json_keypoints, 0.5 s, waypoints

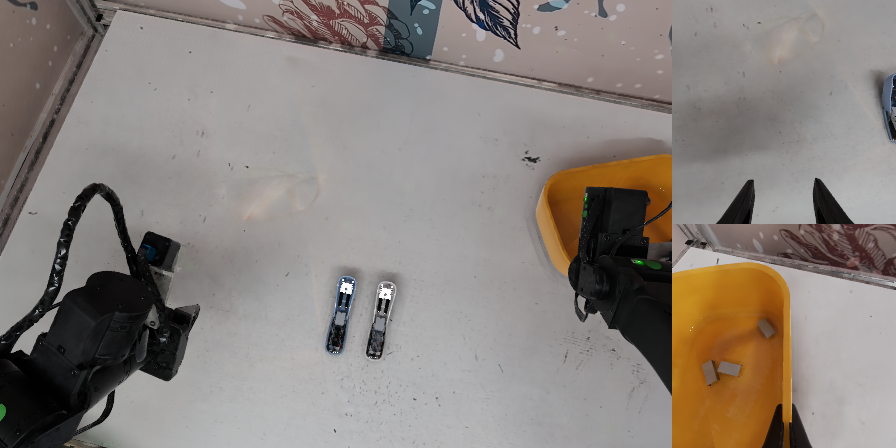R 440 -367 64, 38 -63 -68, -91 -38 -15, 5. L 245 219 133, 57 -10 -81, -17 -99 1, 43. Camera 157 5 760, 35 7 -93, 21 -98 0
{"right": {"points": [395.4, -292.3, 146.4, 451.9, -362.6, 66.3, 429.1, -372.1, 62.5]}, "left": {"points": [176.9, 231.4, 230.9, 240.1, 187.6, 133.5, 250.6, 250.2, 132.9]}}

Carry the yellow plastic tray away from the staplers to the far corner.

{"right": {"points": [394.9, -297.7, 134.4, 444.9, -374.2, 56.0, 426.4, -381.3, 53.6]}, "left": {"points": [176.8, 231.5, 230.7, 240.0, 187.6, 133.4, 250.6, 250.2, 132.7]}}
